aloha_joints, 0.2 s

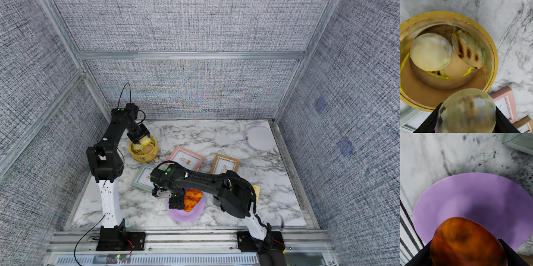R joints 66 120 99 -71 -1 -21, 159 53 68, -3 -4 -100, 100 -5 -2, 76. L joints -1 131 127 -76 9 -39, 481 275 124, 16 -16 -97, 59 -78 22, 53. Camera -129 -41 896, 65 0 -76, -1 -100 0
[-0.012, 2.291, 2.211, -1.331, 0.152, -0.674, 0.56, 1.152, 2.102, 1.721, -1.240, -0.010, -0.373, 0.80]

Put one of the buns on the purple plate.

[-0.001, 2.304, 2.245, -1.363, 0.154, -0.665, 0.21, 1.151, 2.063, 1.746, -1.258, -0.011, -0.374, 0.42]
